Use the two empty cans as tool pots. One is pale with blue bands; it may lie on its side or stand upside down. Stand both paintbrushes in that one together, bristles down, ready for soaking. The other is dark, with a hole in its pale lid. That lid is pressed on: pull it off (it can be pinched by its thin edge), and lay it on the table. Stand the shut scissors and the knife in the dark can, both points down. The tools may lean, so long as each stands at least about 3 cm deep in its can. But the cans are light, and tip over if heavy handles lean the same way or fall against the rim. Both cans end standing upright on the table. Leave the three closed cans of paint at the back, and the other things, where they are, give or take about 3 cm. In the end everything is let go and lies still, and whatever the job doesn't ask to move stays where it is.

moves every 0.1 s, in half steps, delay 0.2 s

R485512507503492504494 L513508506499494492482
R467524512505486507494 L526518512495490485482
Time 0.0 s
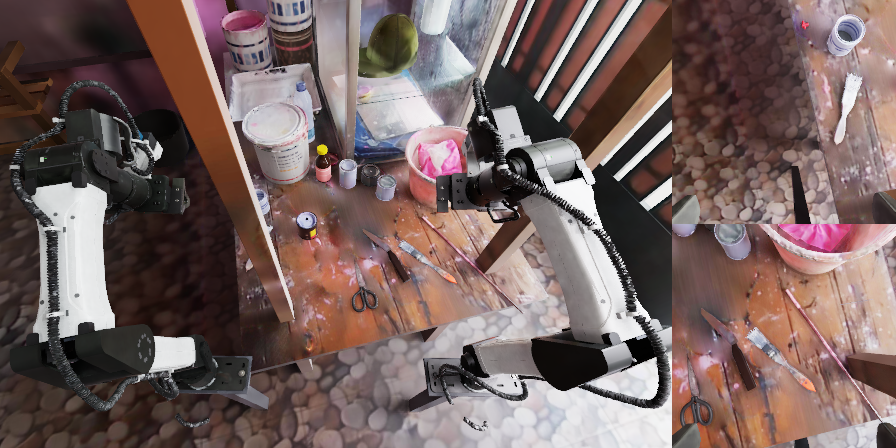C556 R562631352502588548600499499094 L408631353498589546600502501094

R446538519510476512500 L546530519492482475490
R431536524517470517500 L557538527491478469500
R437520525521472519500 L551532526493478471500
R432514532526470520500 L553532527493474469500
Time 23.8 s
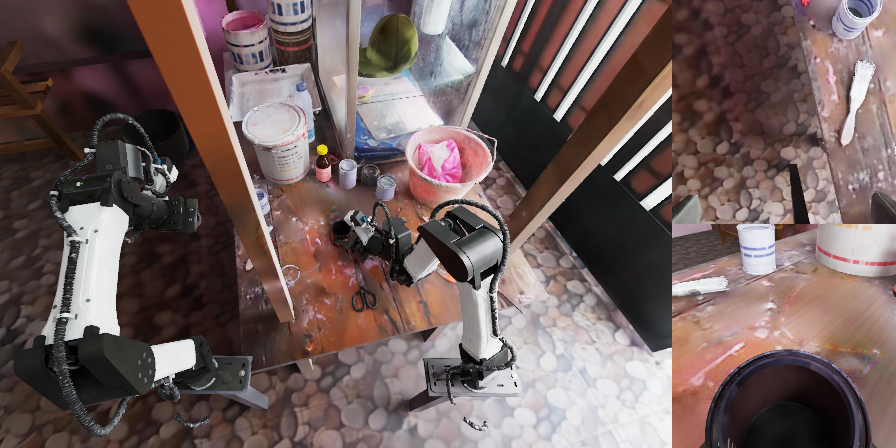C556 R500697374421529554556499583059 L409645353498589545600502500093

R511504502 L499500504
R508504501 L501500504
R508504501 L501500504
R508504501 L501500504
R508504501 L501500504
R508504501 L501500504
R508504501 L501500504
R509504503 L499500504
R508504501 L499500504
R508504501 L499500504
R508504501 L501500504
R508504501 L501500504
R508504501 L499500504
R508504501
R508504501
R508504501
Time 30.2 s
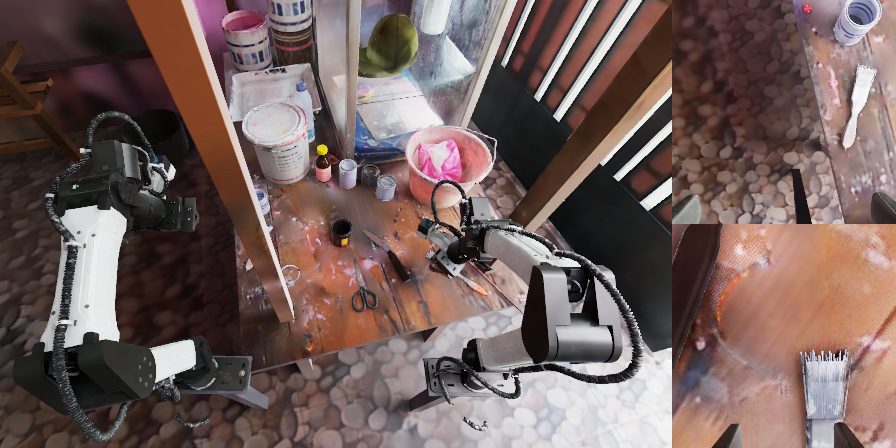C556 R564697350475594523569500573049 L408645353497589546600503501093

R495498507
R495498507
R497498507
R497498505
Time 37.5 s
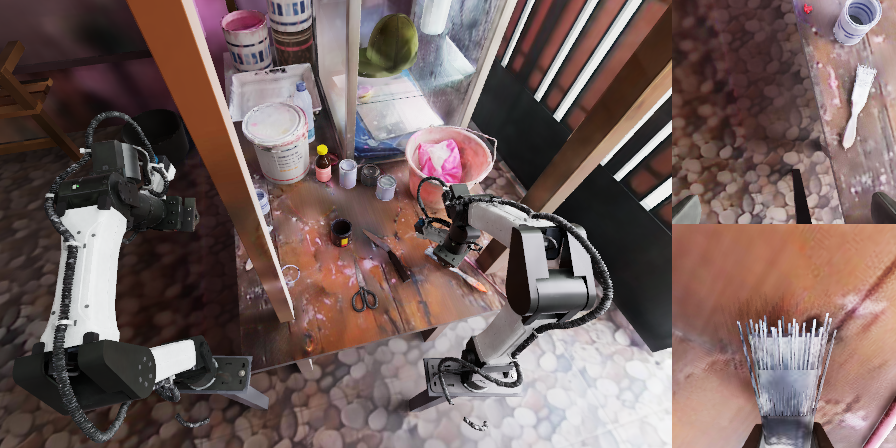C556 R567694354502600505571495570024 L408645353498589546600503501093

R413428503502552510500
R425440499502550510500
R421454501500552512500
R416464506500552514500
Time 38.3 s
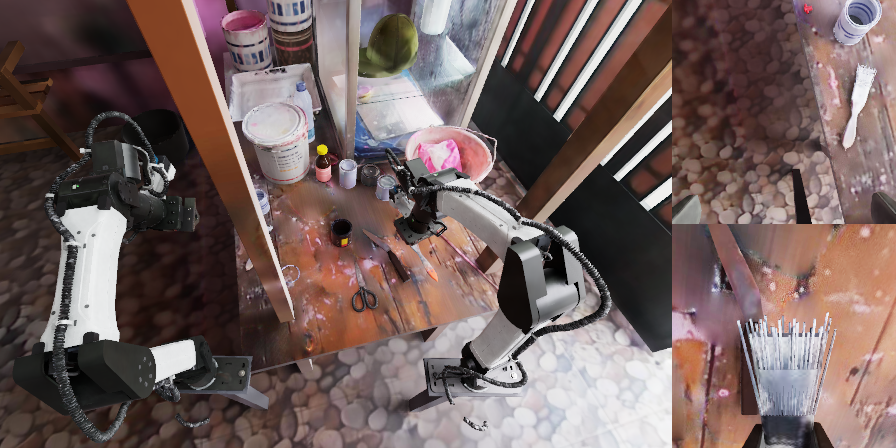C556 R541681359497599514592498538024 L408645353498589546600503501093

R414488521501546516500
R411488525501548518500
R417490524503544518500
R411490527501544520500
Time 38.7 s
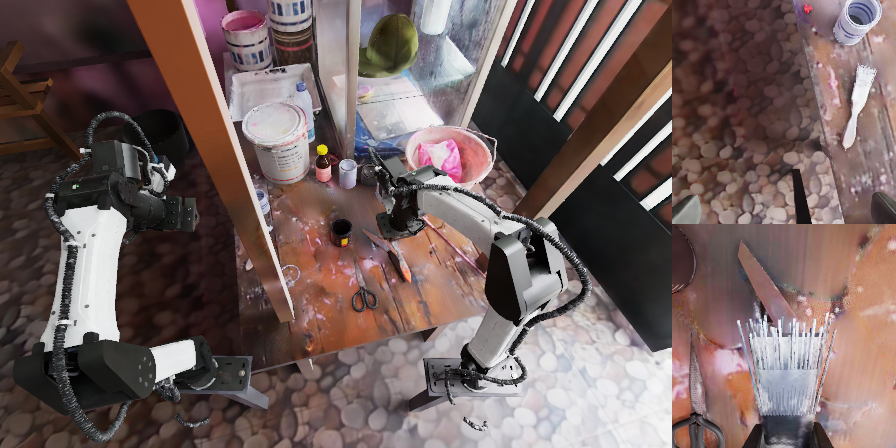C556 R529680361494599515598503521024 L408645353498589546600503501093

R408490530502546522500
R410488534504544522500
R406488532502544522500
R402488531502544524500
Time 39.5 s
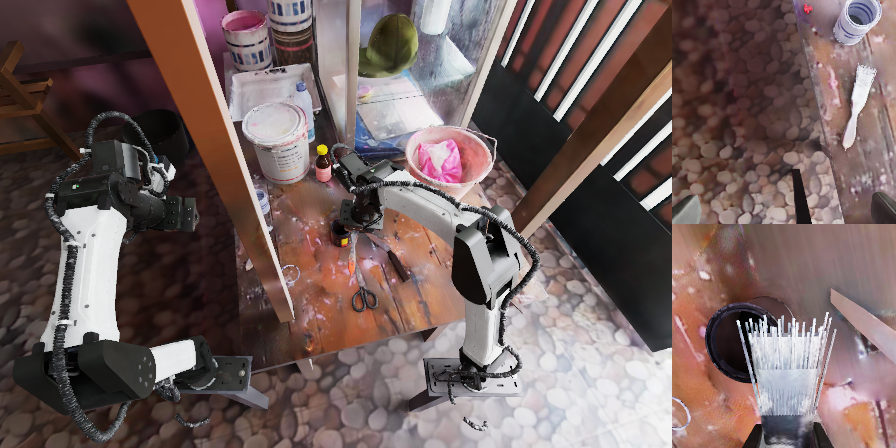C556 R506679367485597519597518485024 L408645353498589546600503501093

R405502528496540525500
R405510526494540525500
R409514526494538525500
R407524526494536525500
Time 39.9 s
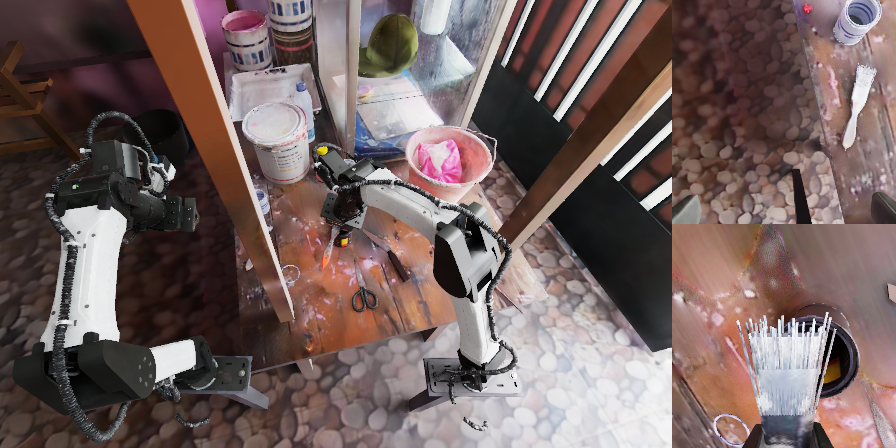C556 R494681371480596521591526468024 L408645353498589546600503501093

R407532526492536526500
R405534528492536526500
R424524521495528521500
R436522517495524519500
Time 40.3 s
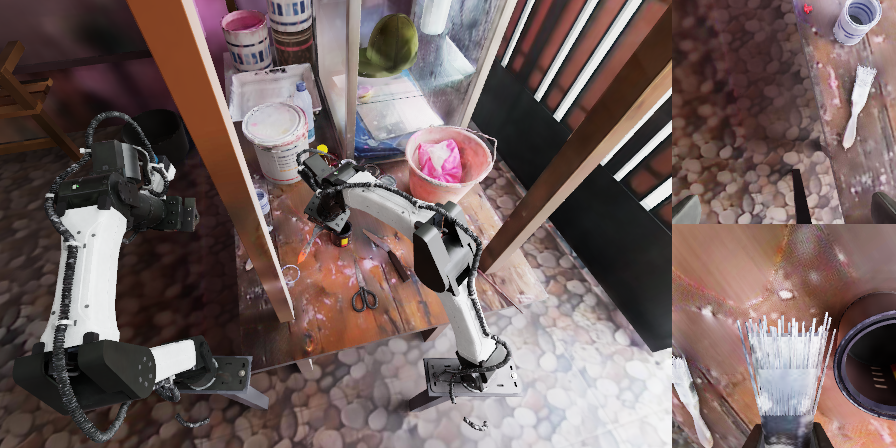C556 R483687374475595521582532453024 L408645353498589546600503501093

R442518516497520519500
R443518520499518518500
R446522515499516516500
R449518513498514514500
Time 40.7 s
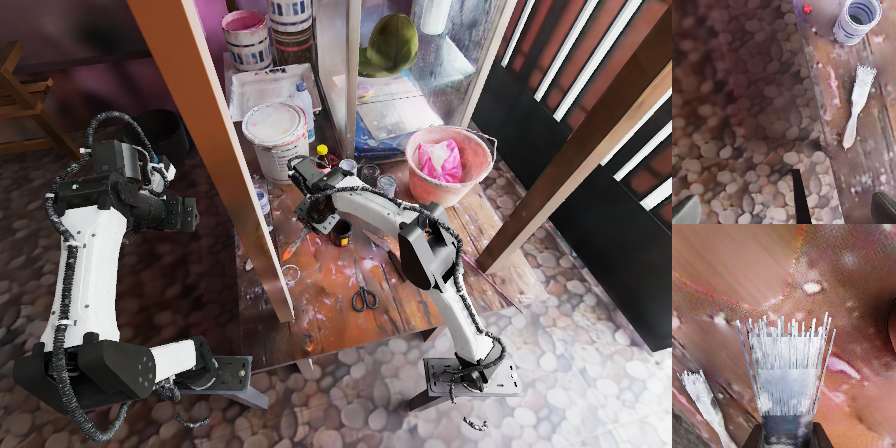C556 R478690375472594521577535446024 L408645353498589546600503501093

R453510512500510512500
R459508511500508512500
R463508510500506510500
R465514508500506510500
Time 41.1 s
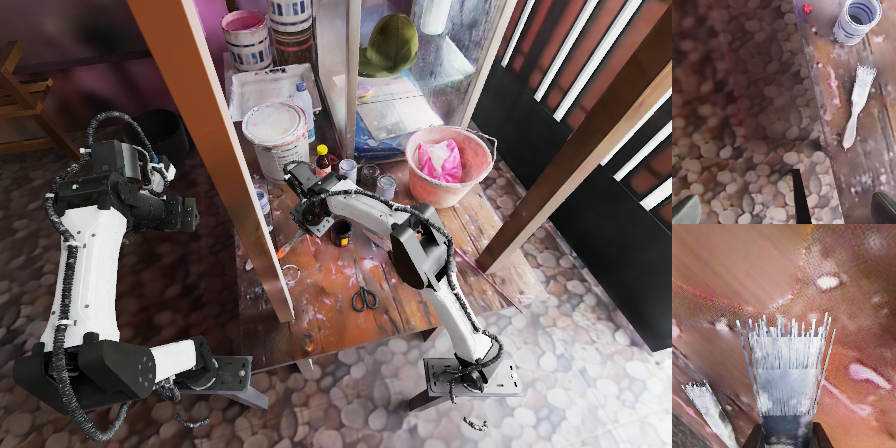C556 R475693376470593521573536442024 L408645353498589546600503501093

R467518508500506510500
R466516506499506508500
R470514503499504508500
R474514502499502506500
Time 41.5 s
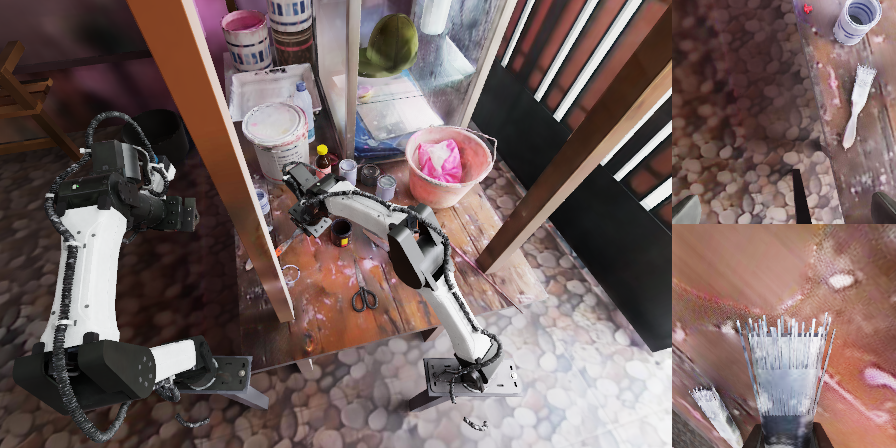C556 R473695377469592522571538440024 L408645353498589546600503501093

R476510502
R478508502
R480510501
R480510501
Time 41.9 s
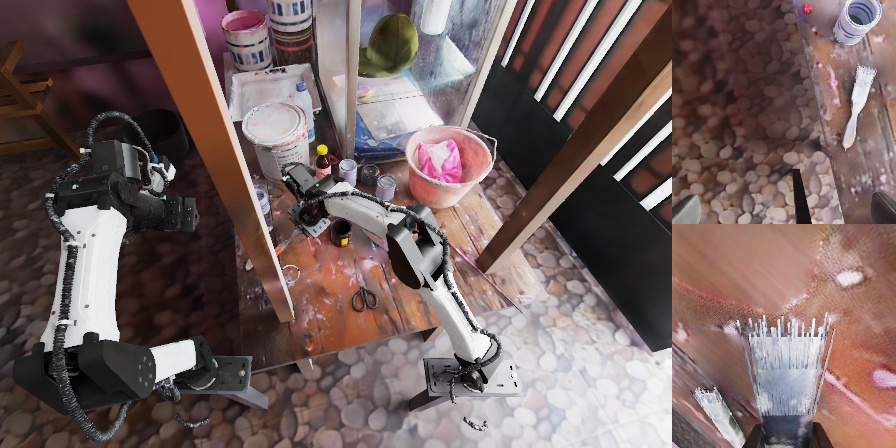C556 R472695377468592522570539440024 L408645353498589546600503501093

R482508501
R486502500
R490492504
R495488505
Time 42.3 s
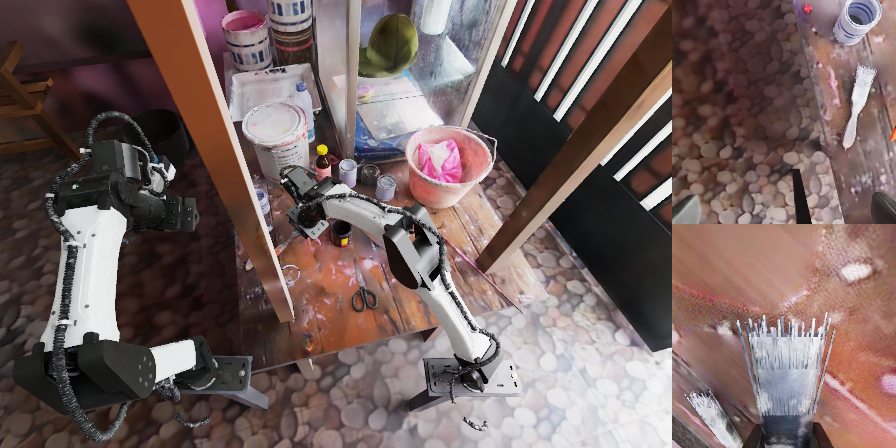C556 R470697377467592521570539439024 L408645353498589546600503501093

R497490505
R500496502
hold
hold
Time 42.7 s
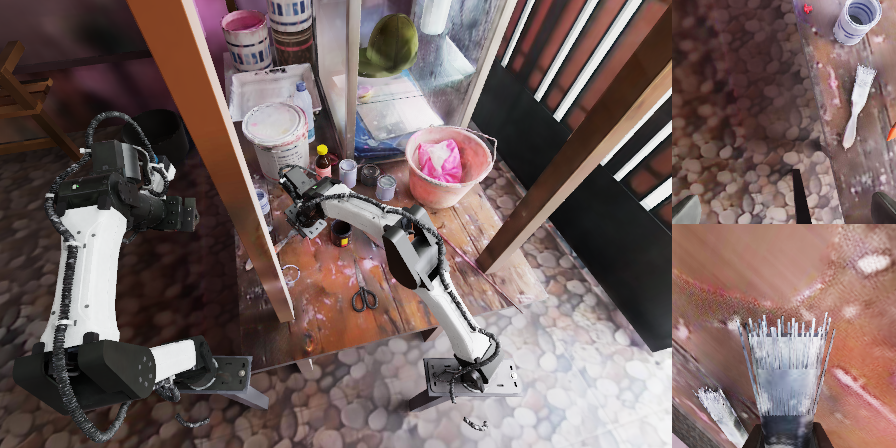C556 R470696377466591522569540440024 L408645353498589546600503501093

hold
R502506500
R502512500
R502520500
R504526499
R506532497
R509538494497500494500
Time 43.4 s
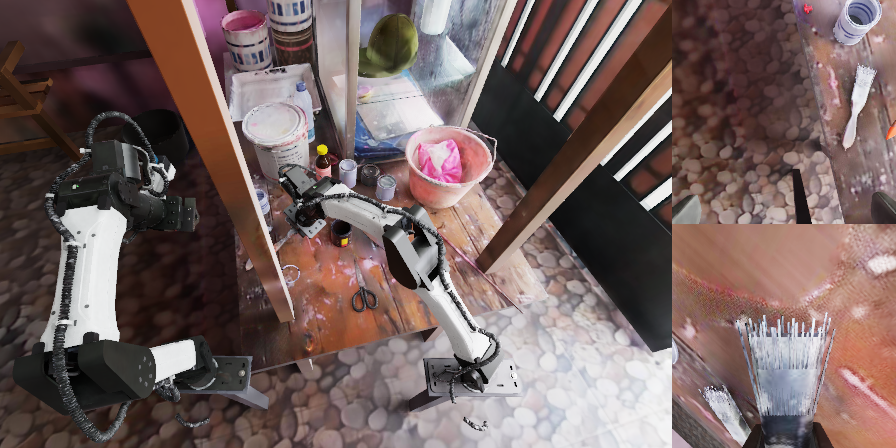C556 R469696378465591523568542440024 L408645353498589546600503501093

R509540492495500495500
R511542492495502495500
R511542492495500495500
R511538492495500495500
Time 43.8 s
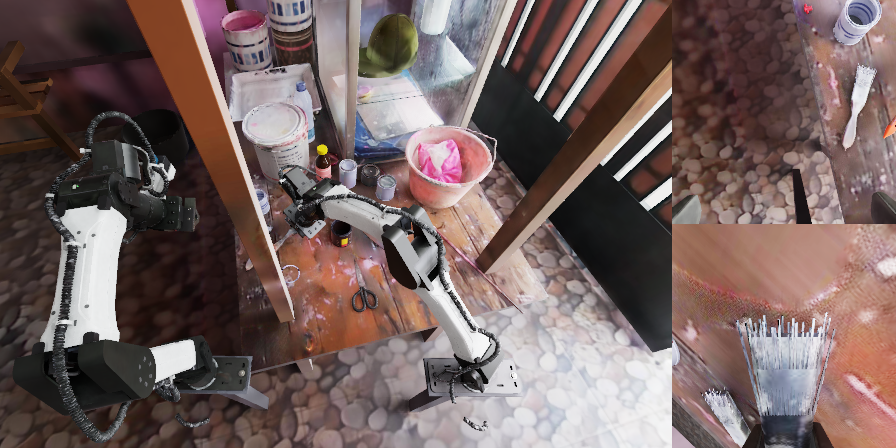C556 R468697378464590524568543440024 L408645353498589546600503501093

R509530492497500494500
R511528492495500495500
R511528492495500495500
R511528492495500495500
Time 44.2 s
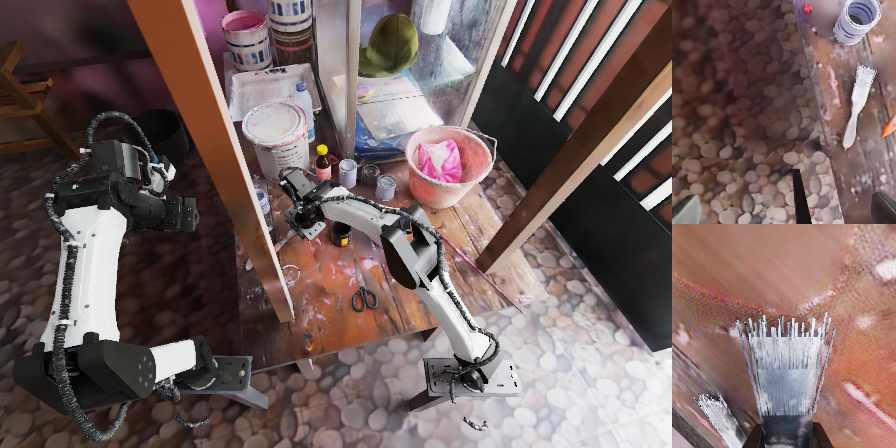C556 R469699378465590524568542440024 L408645353498589546600503501093

R511526492495500495500
R507518495
R504506499
R502498500
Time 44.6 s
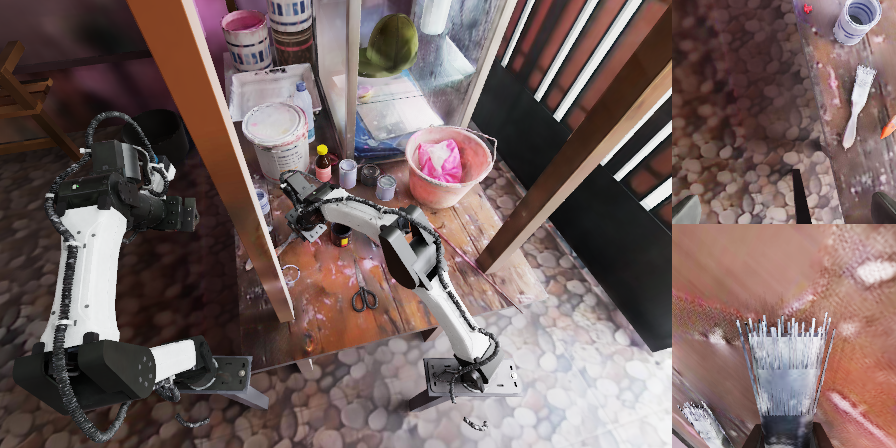C556 R470702377467592522569540439024 L408645353498589546600503501093

R500498500
hold
R500498500500500500515
R502498500500500500515
R500498500500500500510
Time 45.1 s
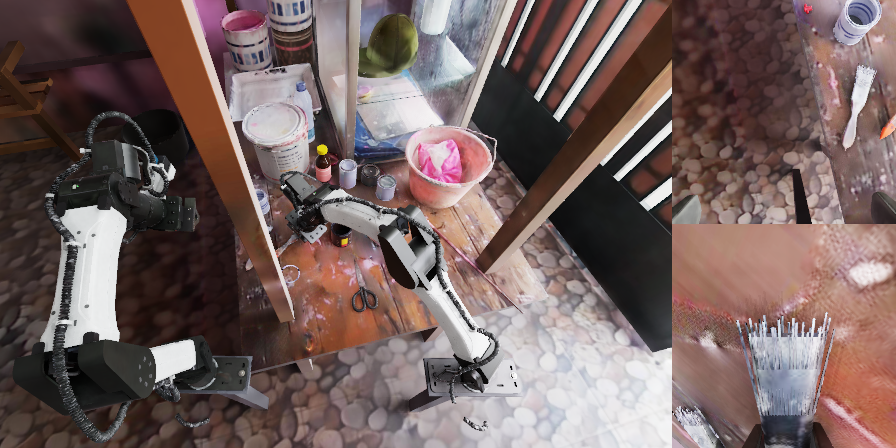C556 R470702377467592522569539439028 L408645353498589546600503501093

hold
hold
hold
R504486499 L515520504502504500460
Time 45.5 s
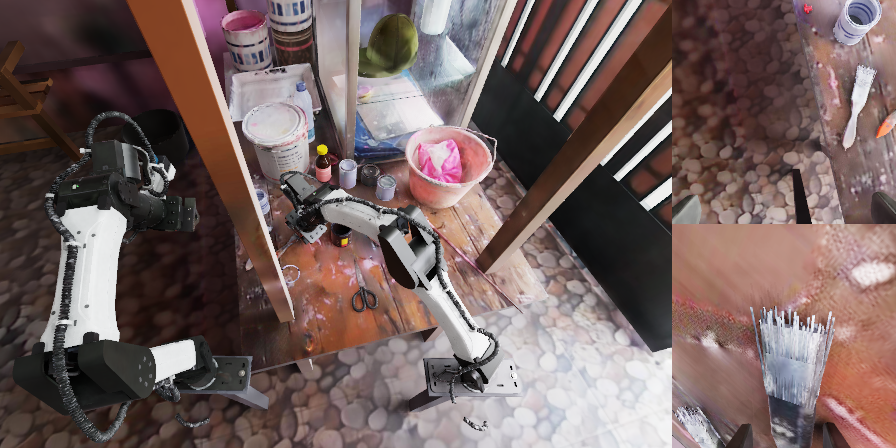C556 R470702377466592522569540439038 L408645353498589546600503501093

R504472497 L530540507506508499460
R512456498502500500540 L543562513510510498475
R518440501504498497540 L550560518516512499494
R528434497503498495536 L547548526522510500500
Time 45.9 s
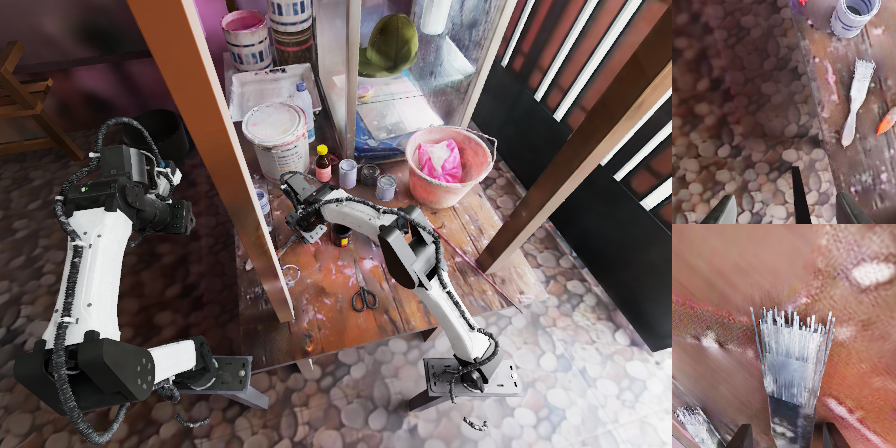C556 R469701378465591523569541440058 L412653352500590543600502496052

R542424499505494493516 L544544533526508500500
R558408504509492492508 L545546535526508500500
R569396513513490492500 L545550535526506500500
R557406513513492494500 L528526532524502500500
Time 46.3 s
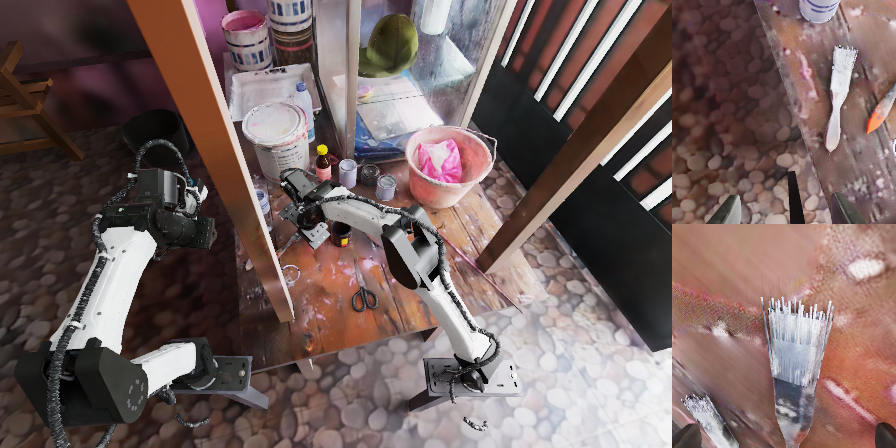C556 R472698377468592521571538441093 L421665353506588546599500487049

R564412509515490491500 L526524534526502500500
R572420504516488489500 L531526537528502499500
R586416504518486485500 L542544531526506498500
R574420508516490489500 L531530529522504498500
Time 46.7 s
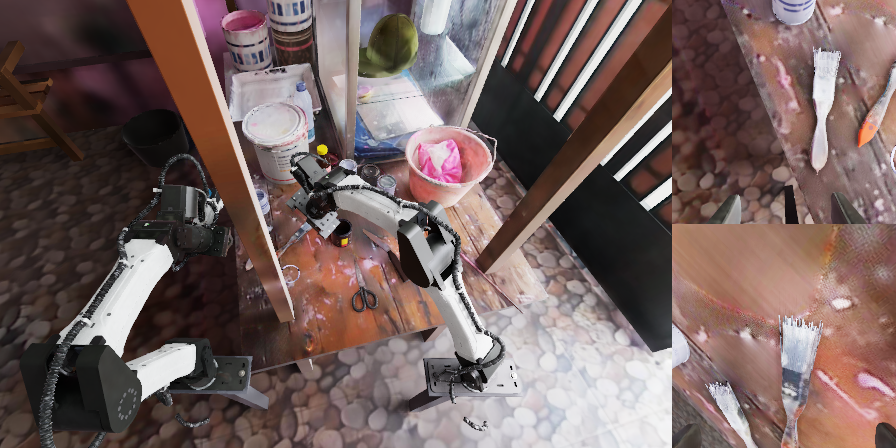C556 R480688379468592524574539446093 L428675355510585551598500481049

R575416510518490489500 L526526534524502498500
R582420502520488486500 L529530538524502498500
R591420499519486483500 L536550534520504499500
R577426499518488485500 L525538528516502499500
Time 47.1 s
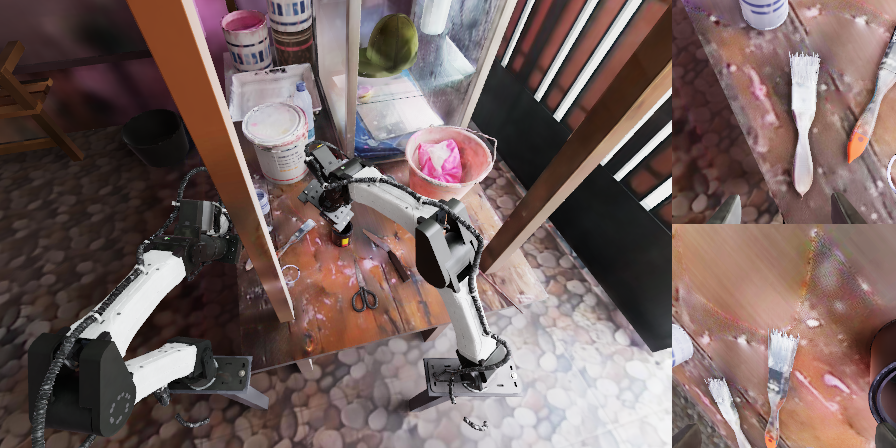C556 R488681380470591527577540451093 L433681357514582556597500476049

R577424499518488485500 L518530532516498497500
R584428492517486483500 L514524534518498497500
R597428486517486481500 L515538530516498497500
R581434488515490483500 L512530522512498500500
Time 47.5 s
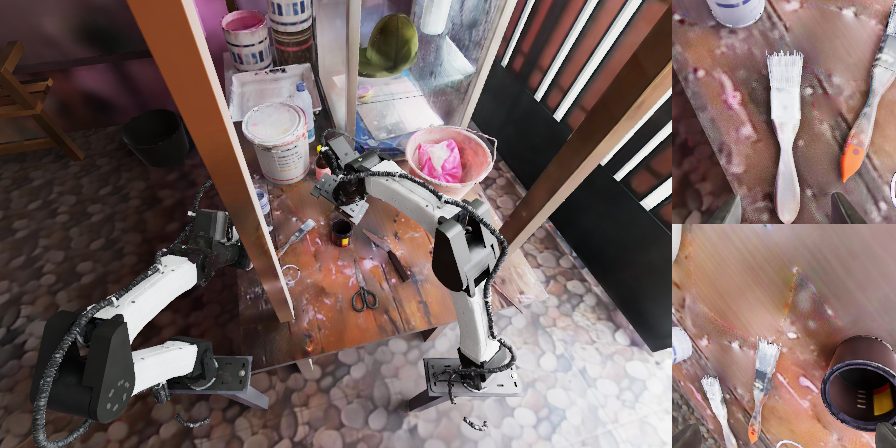C556 R498674381473591531582539458093 L437689359517580557596499473049

R581430488517488483500 L506518523512496500500
R584434482517486483500 L502508526514496500500
R597434475517486479500 L499516520510494500500
R582440482515490483500 L498516513508494501500
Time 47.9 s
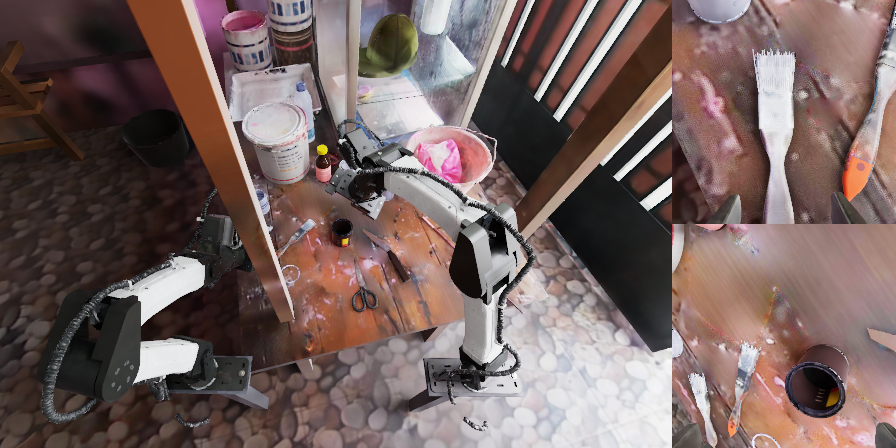C556 R510667379477591534587535465093 L439694361518579559596499471049

R580438480515488481500 L498508511506494501500
R584444471515486479500 L497500509508496501500
R597446463514486477500 L497500509506496501500
R582450470513488482500 L497502507504496501500
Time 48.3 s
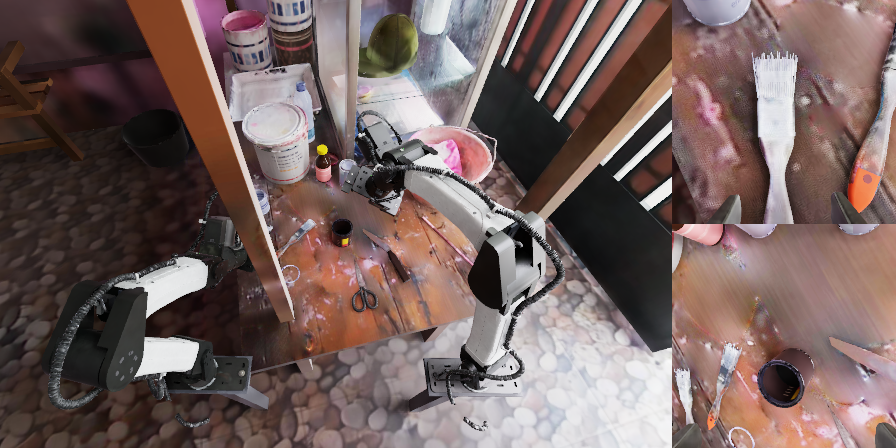C556 R520661377480591537591531471093 L440696362519578560596499472049

R582446468515488479500 L495504505504496501500
R583452464514486477500 L496504503
R596454455512486474500
R581456464511488480500
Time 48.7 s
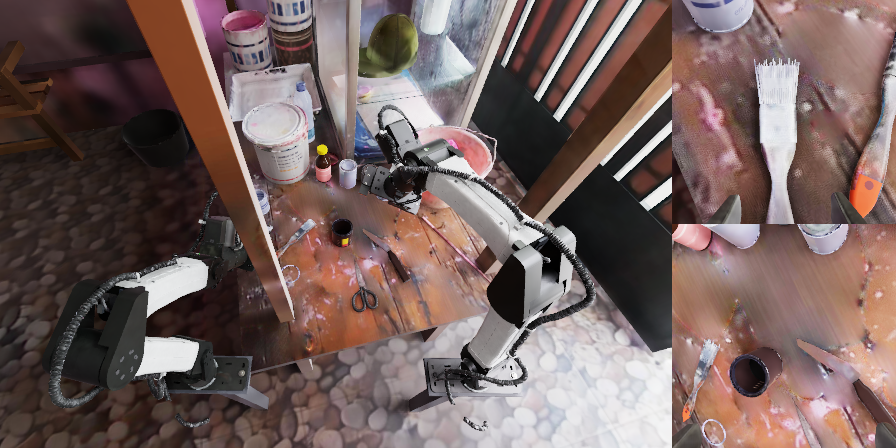C556 R528657373483590540593527477093 L439696362518577561596500472049

R578456460512488478500
R581464452512486476500
R592466442509484472500
R577466454510488478500
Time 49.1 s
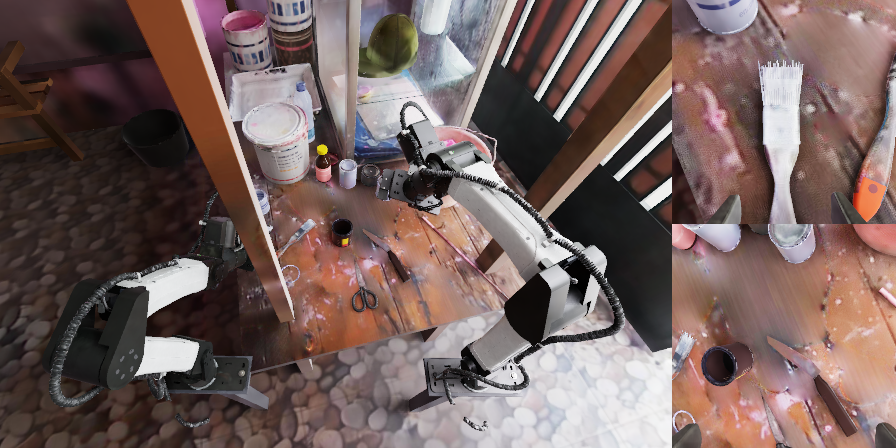C556 R540652367488590542597520485093 L439696362517576562596500473049

R573466453510488476500
R569474452508488476500
R571478449506488477500
R567476452508490478500
